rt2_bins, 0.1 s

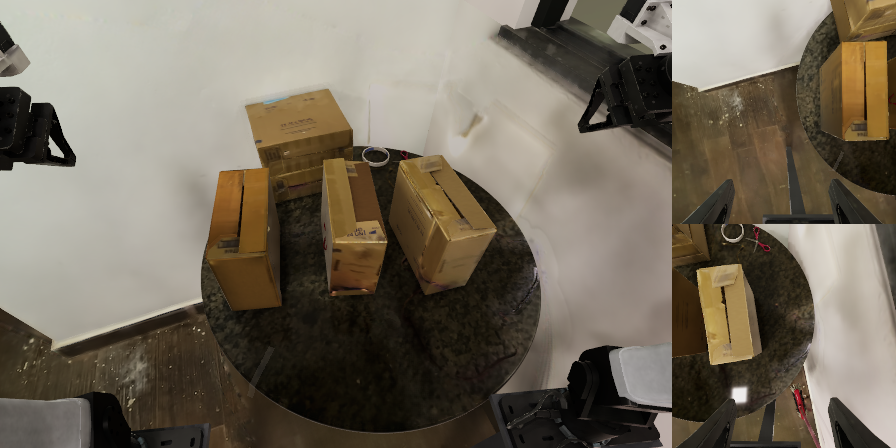R 279 -354 423, 47 0 -88, 2 -100 2, 69. L 275 359 417, 44 1 -90, 0 -100 -1, 69. Camera -76 36 678, 64 -6 -76, -9 -100 0

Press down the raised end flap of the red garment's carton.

0 128 128 128 128 128 128 68 128 128 128 128 128 128 66
